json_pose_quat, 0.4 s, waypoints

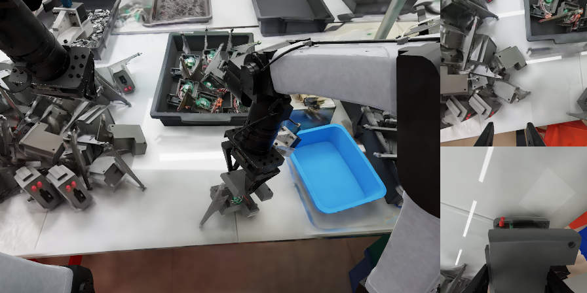R 240 -29 83, -19 23 -95, -84 -54 4, 57. L 301 245 244, 34 -2 -94, -11 -99 -2, 35. Camera -68 0 567, 63 2 -78, 2 -100 -1
{"right": {"position": [0.240, -0.029, 0.083], "rotation": [0.055, -0.867, 0.475, 0.141], "gripper": 0.057}, "left": {"position": [0.301, 0.245, 0.244], "rotation": [0.001, 0.983, -0.055, 0.175], "gripper": 0.035}}

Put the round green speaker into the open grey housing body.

{"right": {"position": [0.242, -0.025, 0.081], "rotation": [0.061, -0.865, 0.476, 0.148], "gripper": 0.017}, "left": {"position": [0.301, 0.267, 0.261], "rotation": [0.004, 0.974, -0.020, 0.226], "gripper": 0.034}}
